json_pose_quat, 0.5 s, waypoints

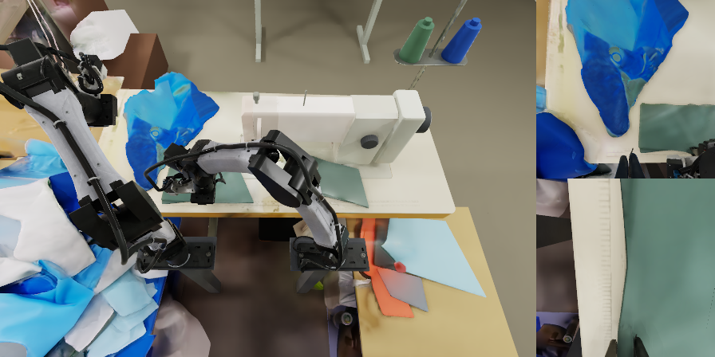R 170 160 261, -1 15 -99, 100 2 -1, 10. L 257 340 544, 52 0 -85, 0 -100 1, 0. Camera -193 -32 1077, 47 0 -88, 1 -100 1
{"right": {"position": [0.170, 0.160, 0.261], "rotation": [0.056, -0.697, -0.714, -0.049], "gripper": 0.010}, "left": {"position": [0.257, 0.340, 0.544], "rotation": [0.002, 0.963, 0.002, 0.271], "gripper": 0.000}}

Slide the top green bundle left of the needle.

{"right": {"gripper": 0.050}}
